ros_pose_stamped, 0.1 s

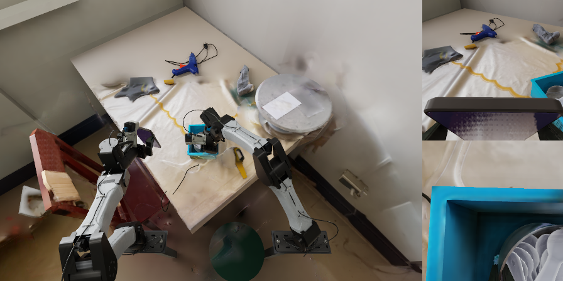R 388 71 41, -2 45 -89, 100 4 0, 5. L 363 295 218, 92 -25 -31, -27 -96 -3, 85. Camera -100 7 960, 50 2 -86, 0 -100 -3
right_pose: {position: {x: 0.3880, y: 0.0714, z: 0.0413}, orientation: {x: -0.675, y: -0.700, z: -0.161, w: 0.168}}
right_gripper: {position: 0.0048}
left_pose: {position: {x: 0.3628, y: 0.2953, z: 0.2176}, orientation: {x: 0.802, y: -0.119, z: 0.581, w: 0.068}}
left_gripper: {position: 0.0850}

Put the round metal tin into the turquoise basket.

right_gripper: {position: 0.0166}
left_pose: {position: {x: 0.3627, y: 0.2951, z: 0.2175}, orientation: {x: 0.802, y: -0.120, z: 0.581, w: 0.069}}
left_gripper: {position: 0.0696}
